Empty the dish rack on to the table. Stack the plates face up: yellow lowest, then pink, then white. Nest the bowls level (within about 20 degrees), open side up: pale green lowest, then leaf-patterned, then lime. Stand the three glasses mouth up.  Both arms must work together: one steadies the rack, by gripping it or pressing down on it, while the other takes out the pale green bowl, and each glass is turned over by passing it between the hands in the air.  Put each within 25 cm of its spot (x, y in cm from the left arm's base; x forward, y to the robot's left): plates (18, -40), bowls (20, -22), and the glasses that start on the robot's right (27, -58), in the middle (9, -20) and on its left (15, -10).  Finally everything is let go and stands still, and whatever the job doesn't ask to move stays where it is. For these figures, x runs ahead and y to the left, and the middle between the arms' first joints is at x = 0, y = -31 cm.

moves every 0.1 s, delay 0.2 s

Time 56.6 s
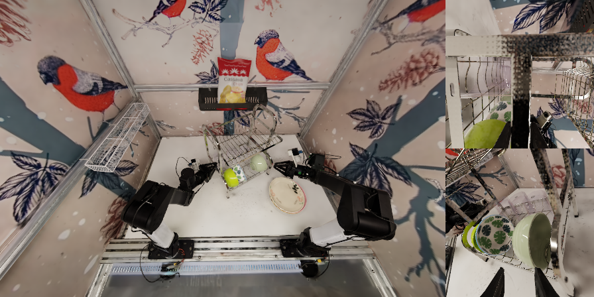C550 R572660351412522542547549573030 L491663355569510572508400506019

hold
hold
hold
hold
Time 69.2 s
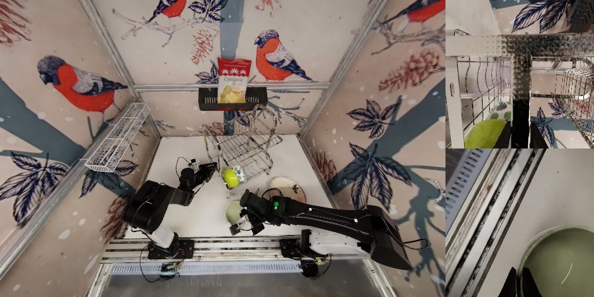C550 R522680280457589489457490590006 L491663355569510572508400506019

R495508500501499503495
R494507502501499503495
R494505502501499503495
R495507501
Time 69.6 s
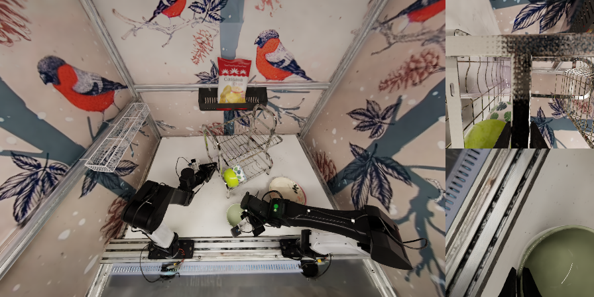C550 R523683279457590489457490590006 L491663355569510572508400506019

R495508501
R496506501
R495503501500500502515
R495500502500500502515
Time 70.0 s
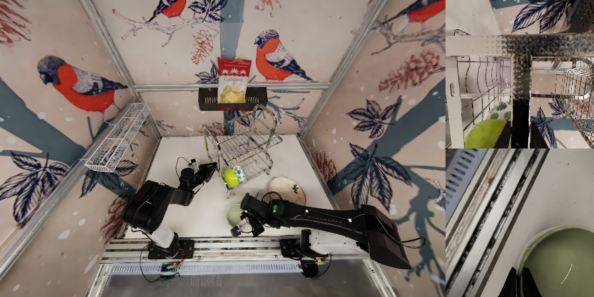C550 R523685279457590489457490590006 L491663355569510572508400506019

R496500501500499502511
R499502500
R500502499
R500502499
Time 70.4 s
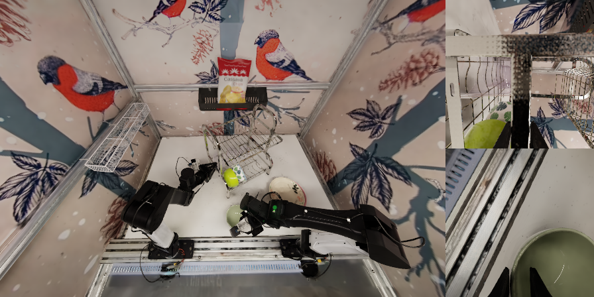C550 R521685280455589490457488590019 L491663355569510572508400506019

R500502499
R500502499
hold
hold
hold
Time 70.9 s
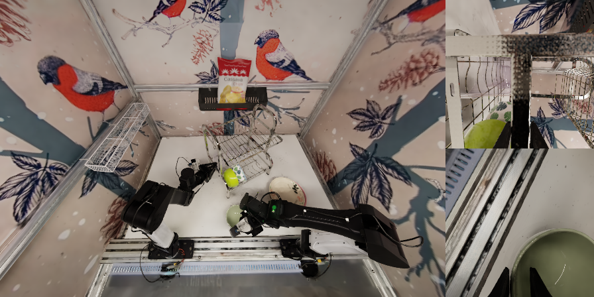C550 R521685280455589489457489589019 L491663355569510572508400506019

hold
hold
hold
R502495500
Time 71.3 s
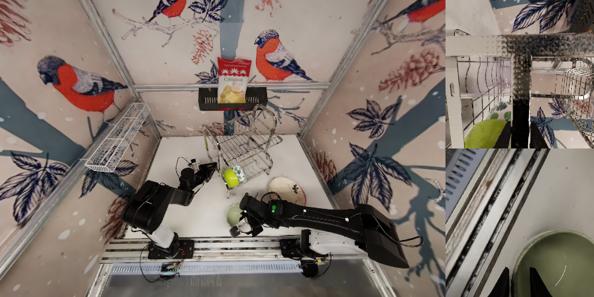C550 R521685279455589489456489589019 L491663355569510572508400506019

R504490500
R507477501
R508462502
R509449513500504504500
R512446521498508506500
R517460536493512510500
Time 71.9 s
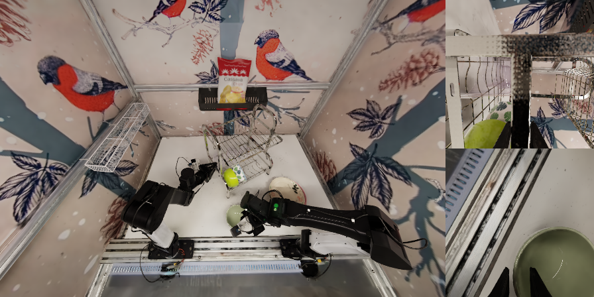C550 R522677281454588489456488589019 L491663355569510572508400506019

R519473544490513515500
R522487545490510522505
R521493539492505528505
R523498530495501533506
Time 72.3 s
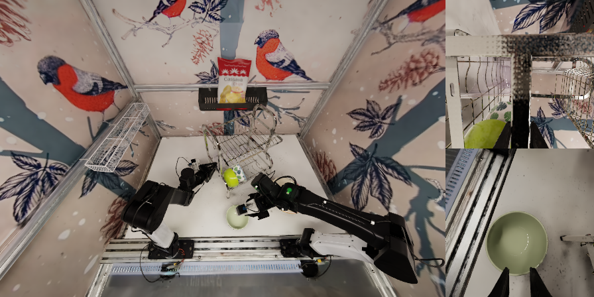C550 R529668300438578494479491597023 L491663355569510572508400506019

R523496526498499536500
R525487533498501538505
R527480541496503538500
R522476550491506532500
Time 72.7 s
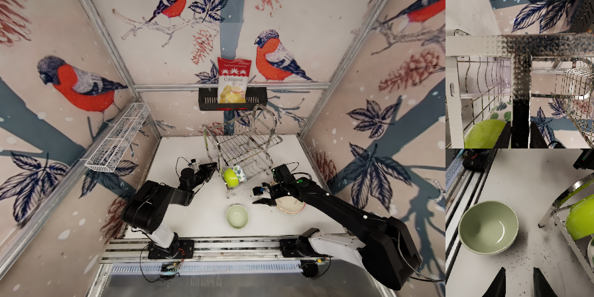C550 R541670313417555497493494600029 L491663355569510572508400506019

R515472556487507525500
R500476552485505517500
R489486543482504510500
R485496522483502506500
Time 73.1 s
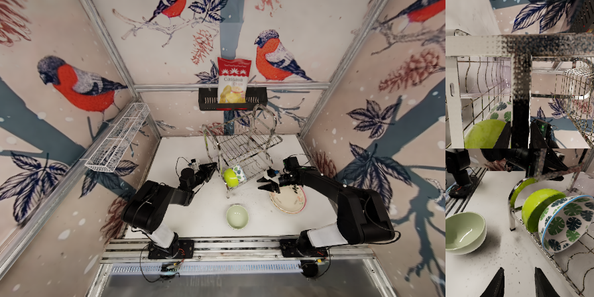C550 R546666332407537502502501600030 L491663355569510572508400506019

R484499510486502503500
R487497501491501503500
R492496499493500502500
R497497499495501502500
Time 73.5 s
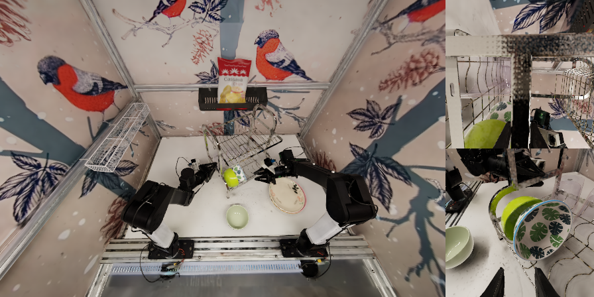C550 R542666338406535500504512599030 L491663355569510572508400506019

R498497497495500502500
R498497497495500502500
R498497497495500502500
R498498497496500501500
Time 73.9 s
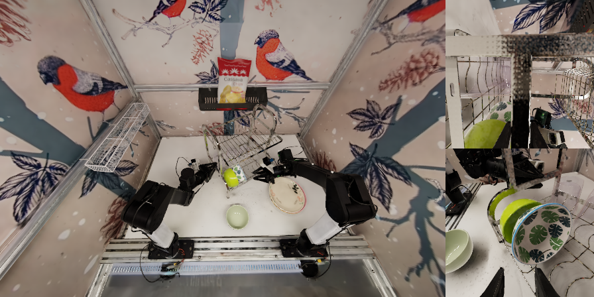C550 R542666339406534500505514599030 L491663355569510572508400506019

R498499497497500501500
R499499498
R499499498
hold
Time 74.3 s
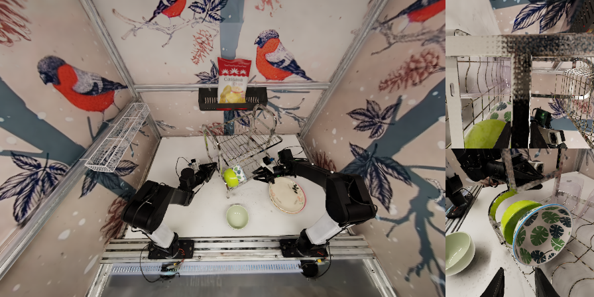C550 R542666338406533499505516599030 L491663355569510572508400506019

hold
hold
R495502499
R491504499
R483508498
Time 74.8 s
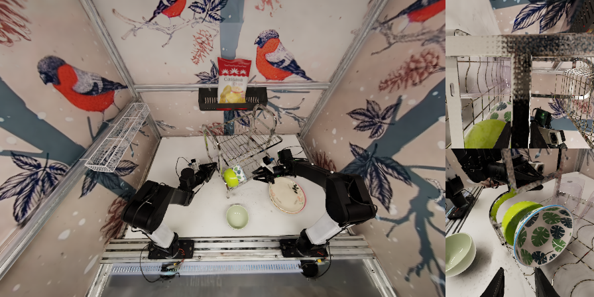C550 R541666338406533499505517598030 L491663355569510572508400506019

R481510499501500499500
R483508502502501498500
R486506506504502498500
R489508508504503497500
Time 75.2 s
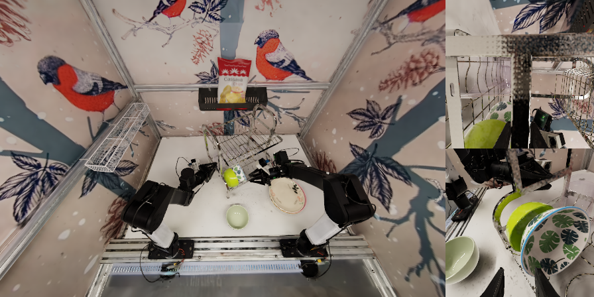C550 R535667335405531495501520598030 L491663355569510572508400506019

R491510508503504497500
R492510508503504497500
R496510509503504496500
R496510509503504496500
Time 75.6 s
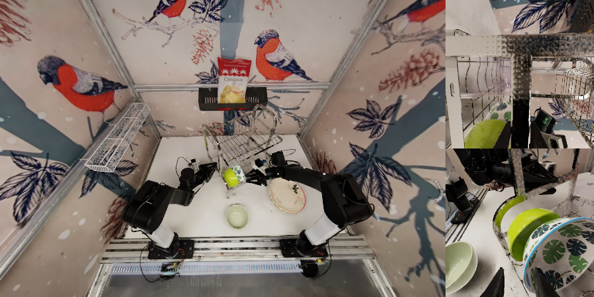C550 R531668335405530495500519598030 L491663355569510572508400506019

R495511508503504496500
R494512507502504496500
R495512507502504496500
R498510508502504496500
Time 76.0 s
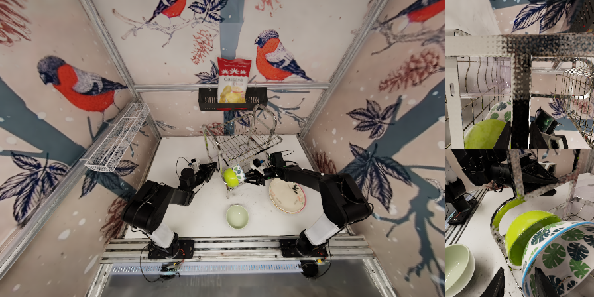C550 R529668335405531495500518598030 L491663355569510572508400506019

R501509508503504496500
R502509508503504497500
R502509507503503497500
R502509507503503497500
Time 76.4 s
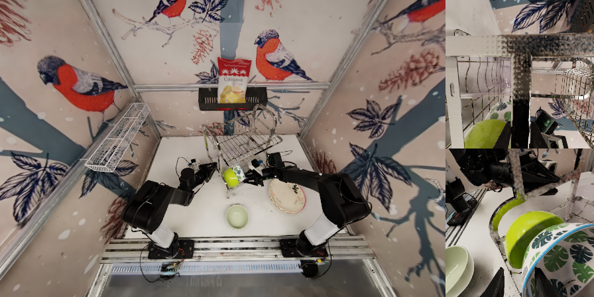C550 R528669336405531495501519598030 L491663355569510572508400506019

R502507506502503497500
R502505504502502498500
R501502503
hold
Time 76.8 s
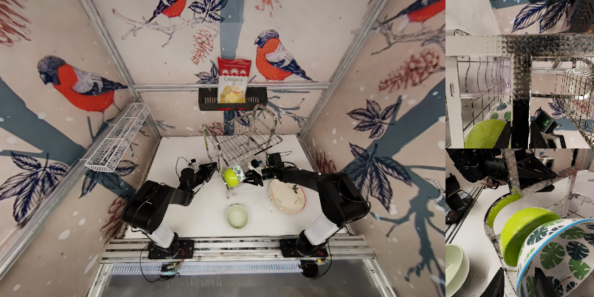C550 R528671337406533498504517598030 L491663355569510572508400506019

hold
hold
hold
R500500499499500501493
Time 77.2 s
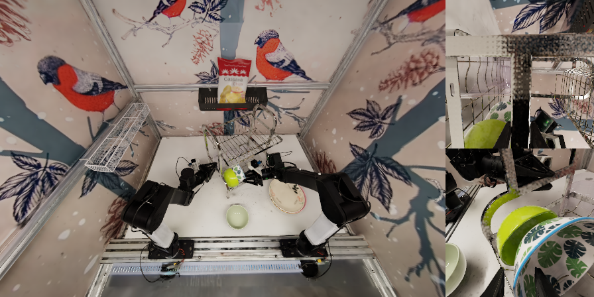C550 R528671337406534498504516599030 L491663355569510572508400506019

R500499499499500501493
R500499499499500502487
R500499498499500502490
R500499498499500502481
R499498498499499502485
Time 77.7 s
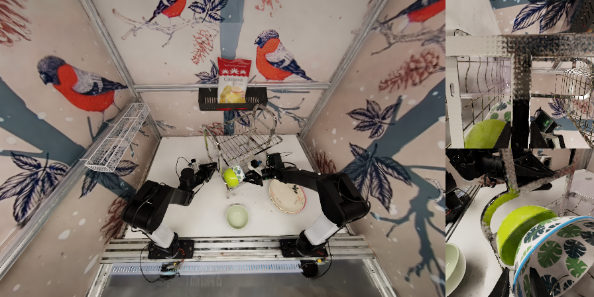C550 R528671337406533498504517599010 L491663355569510572508400506019

R500498501500500500495
R500500500499500500495
R500500500499500500495
R501497501
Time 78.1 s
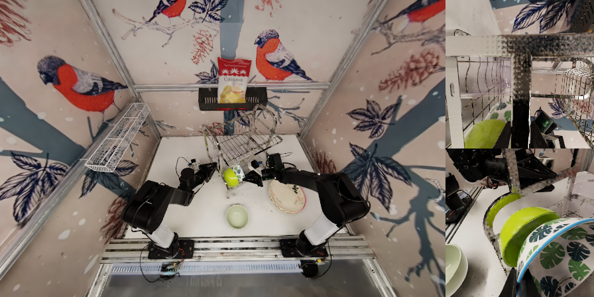C550 R528671336405532498503517599005 L491663355569510572508400506019

R501493501
R502489501
R503486502
R504482502
R506479502
R507477502
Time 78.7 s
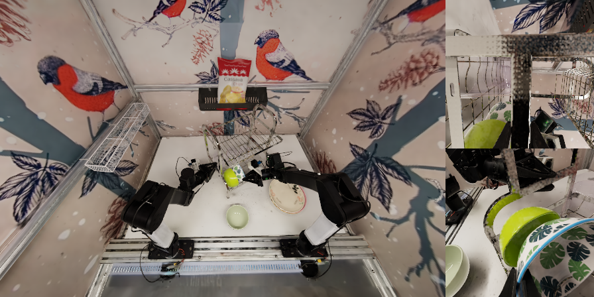C550 R528670337406533497504520598005 L491663355569510572508400506019

R507476502504500501495
R506477501505500502495
R504479501505499502495
R502481500506499502495
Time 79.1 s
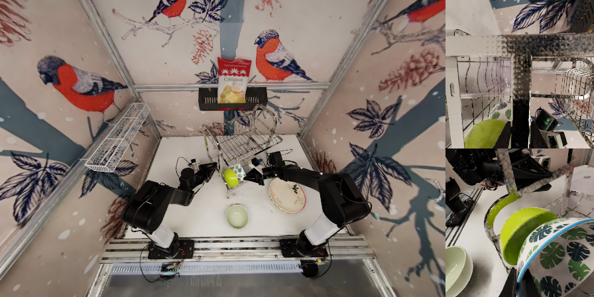C550 R529669337406534497505523597005 L491663355569510572508400506019

R501482500506498502495
R501482500506498503495
R501482500506498503495
R501483500506499503495
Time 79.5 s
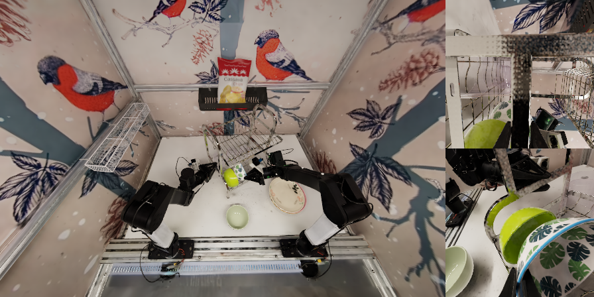C550 R530668337406534497505523597005 L491663355569510572508400506019

R499486501505499503495
R498489502505499503495
R498493502503499502495
R498495502503499502495
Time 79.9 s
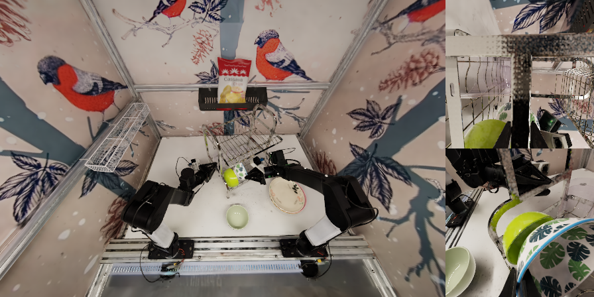C550 R530665337406534498505520598005 L491663355569510572508400506019

R499495502503499502495
R499496501502499502495
R499498500
hold
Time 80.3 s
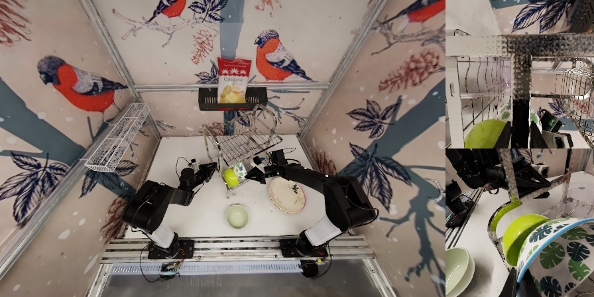C550 R530664337406533498504519598005 L491663355569510572508400506019

hold
hold
hold
hold
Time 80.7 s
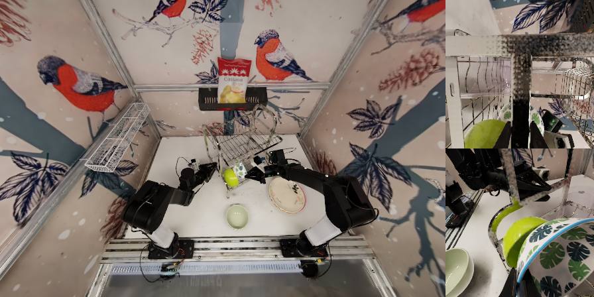C550 R530664337405532498504517598005 L491663355569510572508400506019

R503497499
R506492498
R513484494
R518477490
R524474480
R527475470
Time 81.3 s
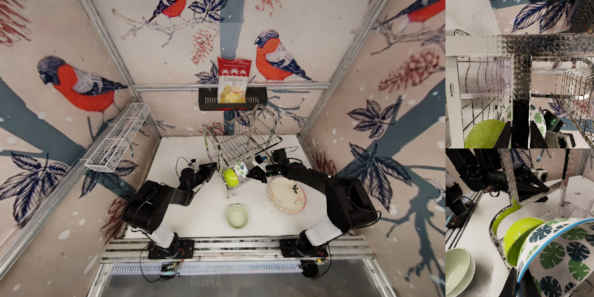C550 R534659337405532500505515599005 L491663355569510572508400506019

R532484456496498499495
R535492447495497499495
R526497442498494496495
R516500437501490493495
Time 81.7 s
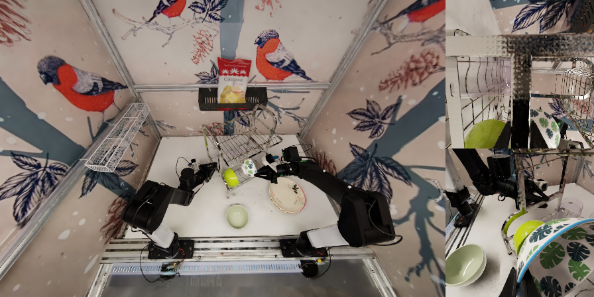C550 R543650331405532503507510599005 L491663355569510572508400506019

R499503439508484487495
R490505445513481482495
R483511453518479477495
R483514462521480474495
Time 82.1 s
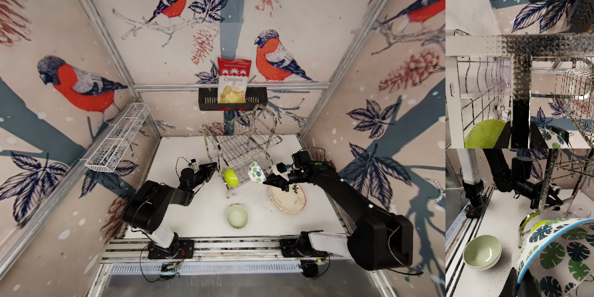C550 R544645314408539496492492599005 L491663355569510572508400506019

R483518470524482472495
R483520476526484471495
R485526479528485470495
R487530484529486469495
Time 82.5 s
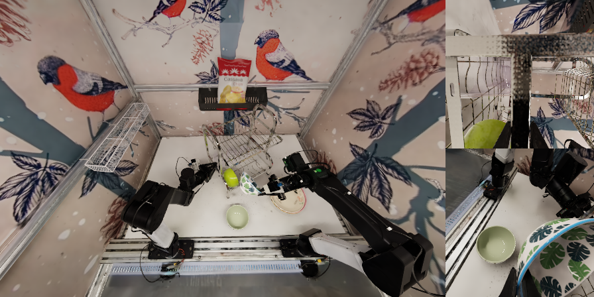C550 R536645302418557487467472590005 L491663355569510572508400506019

R492533488530487468495
R495533492531487468495
R499532497533487469495
R500532500534487470495
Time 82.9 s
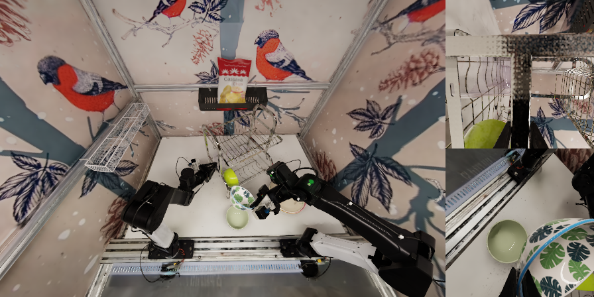C550 R529652289440579489436461566005 L491663355569510572508400506019

R502537505532488472495
R502541509530490475495
R505537514524495481495
R506535516518499486495
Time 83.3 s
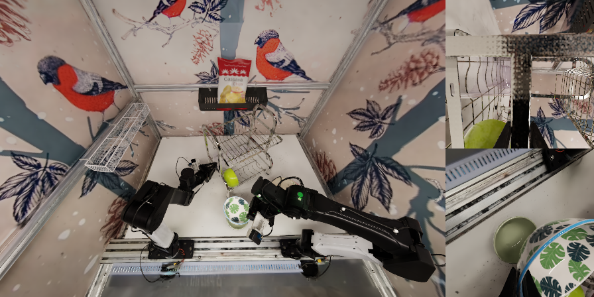C550 R527659284457590500419461543005 L491663355569510572508400506019

R508526517513502490495
R506518515510503492495
R505514513508503493495
R506514511507503493495
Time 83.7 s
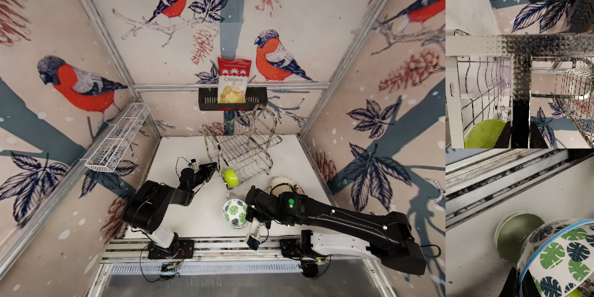C550 R527665286462592507415462537005 L491663355569510572508400506019

R507514510506503492495
R507514509506502492495
R507513508505502493495
R507509507504502495495
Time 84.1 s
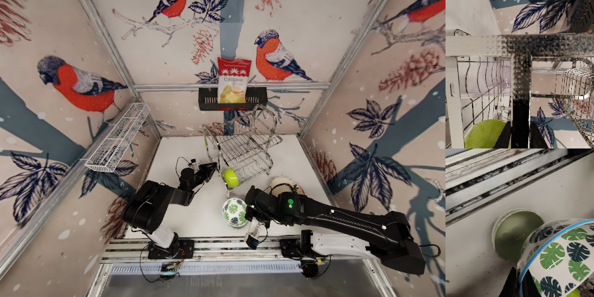C550 R527667287464593510414463537005 L491663355569510572508400506019

R505503506504502497495
R502500504503501499495
R501500502
hold
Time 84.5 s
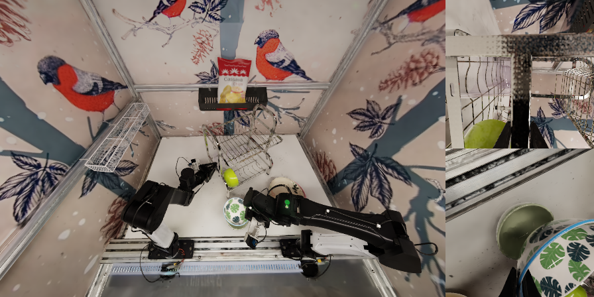C550 R529668288468594513414465536005 L491663355569510572508400506019

hold
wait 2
R500503498
R500507498499500499495
R501516497500501498495
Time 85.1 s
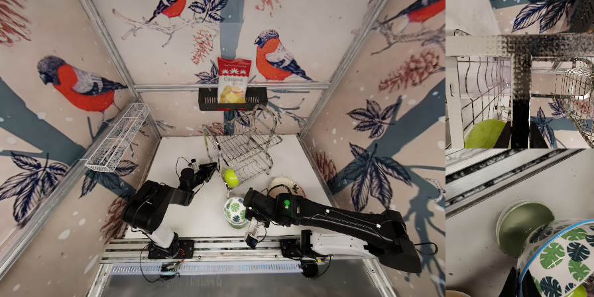C550 R529668289468594514414465536005 L491663355569510572508400506019

R502521497
R502523497
R500516499500502499495
R497510501
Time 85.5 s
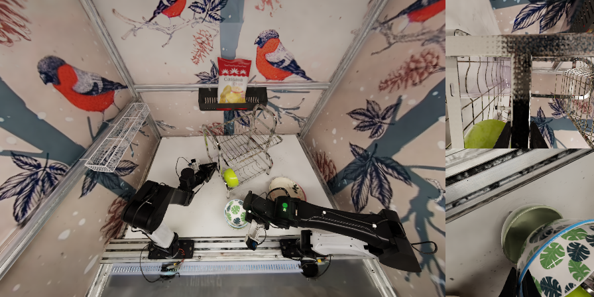C550 R530675287471595513412468535005 L491663355569510572508400506019

R496508502
R498510501
R499511500
R499510500500503499495
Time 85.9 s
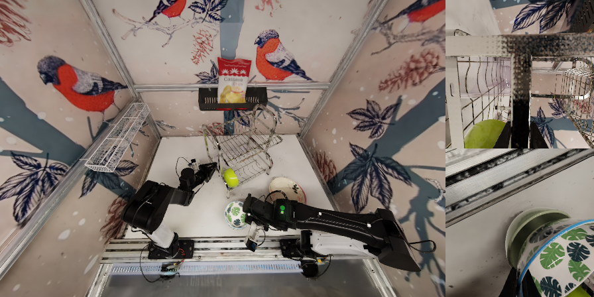C550 R530678287470594514412467535005 L491663355569510572508400506019

R499510501
R499510501
R499508501
R499505501499502500515
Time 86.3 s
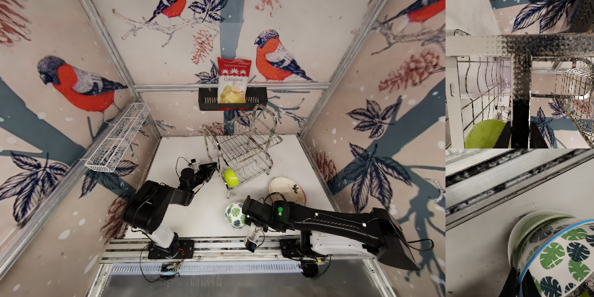C550 R530681287471595515412468535005 L491663355569510572508400506019

R499502501499502501515
R499501501499502500512
R503503499
R504503499498502498500
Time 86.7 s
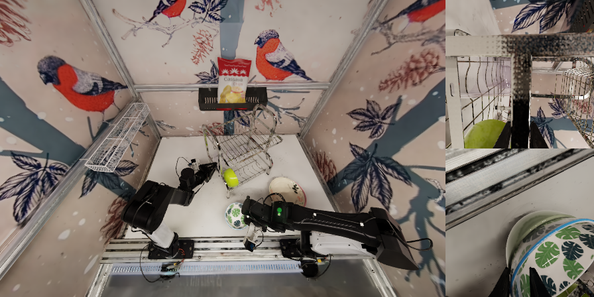C550 R529681287469594515413466535019 L491663355569510572508400506019

R504503499
R504503499
R503503499
R503502498
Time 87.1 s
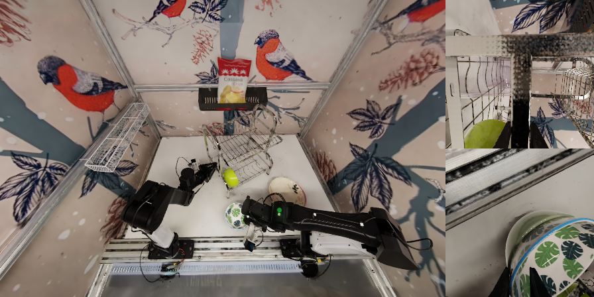C550 R529681287469594515413466536019 L491663355569510572508400506019

R503502498
R502501499
hold
hold
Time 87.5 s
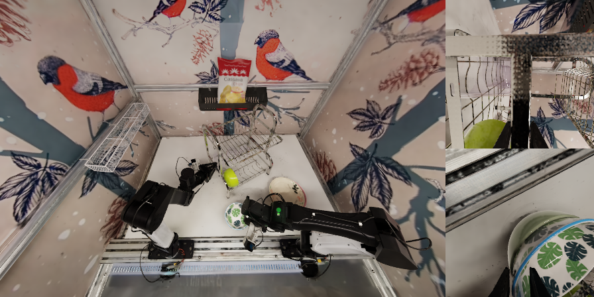C550 R530682287471594515413467537019 L491663355569510572508400506019

hold
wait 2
R500494499
R501488498
R503472498
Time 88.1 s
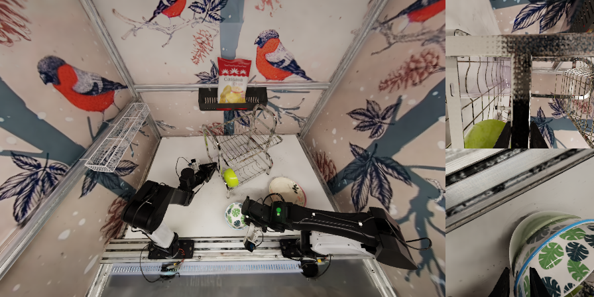C550 R530682287471595514413468537019 L491663355569510572508400506019

R503457498
R500451500496507506500
R499455501491514508500
R497470502485521509500
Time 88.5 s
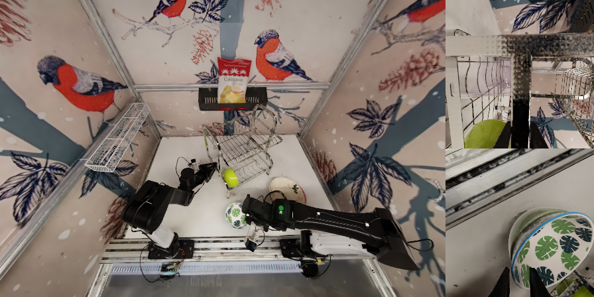C550 R529671287469594514415466540019 L491663355569510572508400506019

R494480505482526510500
R490486506480529513500
R486488508479530515500
R483487510479531518500
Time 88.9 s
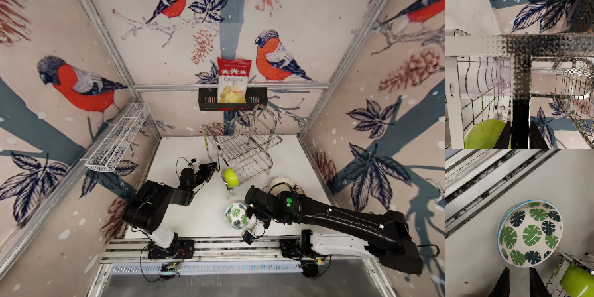C550 R529666288465593508428468561019 L491663355569510572508400506019

R481486513479531520500
R481485514478532523500
R484486515478532524500
R488484514477532527500
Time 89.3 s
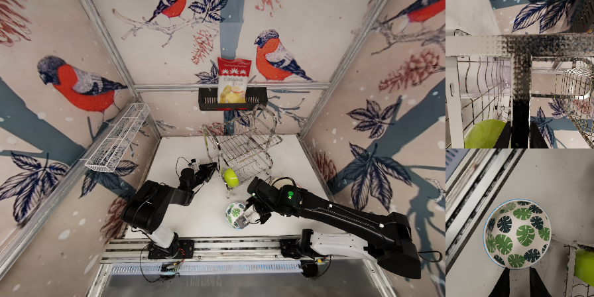C550 R526664293452588503462476589019 L491663355569510572508400506019

R489478515478533530500
R492474516479533533506
R494472517479533536506
R497471518479531538505
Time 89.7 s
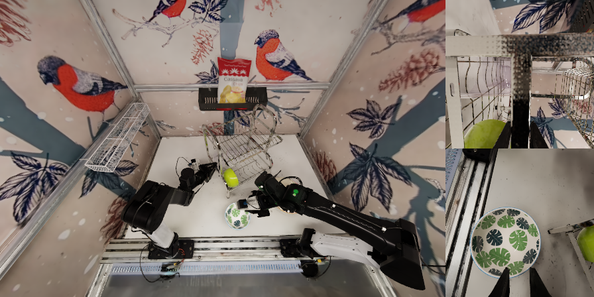C550 R527663298435575505501493600023 L491663355569510572508400506019

R498470519480530539500
R498468520479528539500
R498467521478526540500
R498467525475524538500
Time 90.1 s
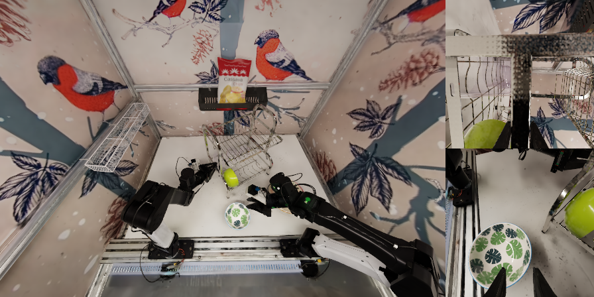C550 R529662302420558515530517594026 L491663355569510572508400506019

R497467528473522537500
R495468531471518534505
R495471532470515532505
R494476534468512529500
